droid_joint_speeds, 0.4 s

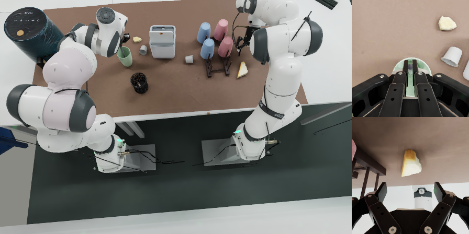R joints 22 23 -31 -109 14 83 -2, 411 -421 78, -69 16 -71, -23 -97 0, 87. L joints 13 -17 -34 -143 3 147 -37, 501 284 154, 33 11 -94, 29 -96 -1, 9. Camera -221 28 1098, 29 -2 -96, -8 -100 -1

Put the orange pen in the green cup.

[0.00, 0.00, 0.00, 0.00, 0.00, 0.00, 0.00, 0.00, 0.00, 0.00, 0.00, -0.01, 0.01, 0.01, 0.00, 1.00]
